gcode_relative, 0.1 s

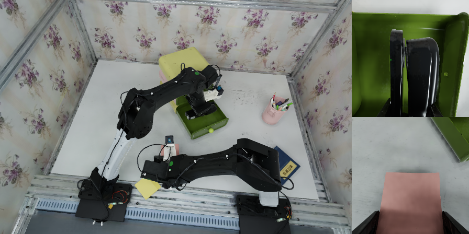R 149 67 59, 69 10 -72, 15 -99 1, 76. L 364 -48 104, 13 -23 -97, -84 -55 2, 40. Camera -196 28 875, 56 3 -83, 9 -100 2

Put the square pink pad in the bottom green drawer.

T1 G91 G1 X0.0 Y0.0 Z0.0 A0.0 B0.0 C0.0 S34.6
T2 G91 G1 X-1.9 Y0.7 Z-12.4 A0.2 B0.2 C0.0 S0.0
